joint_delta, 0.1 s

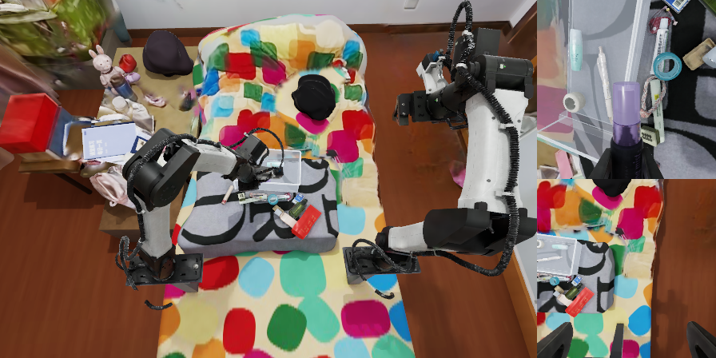R joints -12 77 98 -84 -6 -12, 273 -352 474, 47 1 -88, 1 -100 0, 94. L joints -42 112 57 -15 -1 48, 297 54 137, 28 -21 -94, -96 -4 -27, 23. Camera -174 21 996, 48 -2 -88, -4 -100 0

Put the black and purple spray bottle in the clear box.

L529532593409524555489
